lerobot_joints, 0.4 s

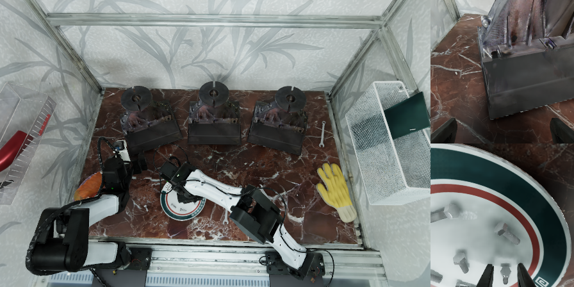R joints 59 131 103 -63 -1 44, 223 66 22, -2 -1 -100, 24 -97 1, 24. L joints 1 89 23 39 -10 -3, 376 328 75, 87 15 -48, 16 -99 -1, 94. Camera 28 -32 927, 43 2 -90, 3 -100 -1
{"right_j1.pos": 58.7, "right_j2.pos": 131.1, "right_j3.pos": 102.8, "right_j4.pos": -62.9, "right_j5.pos": -0.6, "right_j6.pos": 44.4, "right_grip.pos": 26, "left_j1.pos": 0.6, "left_j2.pos": 89.2, "left_j3.pos": 22.5, "left_j4.pos": 38.5, "left_j5.pos": -9.7, "left_j6.pos": -3.4, "left_grip.pos": 100}

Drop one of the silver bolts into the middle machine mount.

{"right_j1.pos": 58.7, "right_j2.pos": 131.2, "right_j3.pos": 101.4, "right_j4.pos": -61.2, "right_j5.pos": -0.6, "right_j6.pos": 44.7, "right_grip.pos": 25, "left_j1.pos": 0.6, "left_j2.pos": 89.2, "left_j3.pos": 22.5, "left_j4.pos": 38.5, "left_j5.pos": -9.7, "left_j6.pos": -3.4, "left_grip.pos": 100}
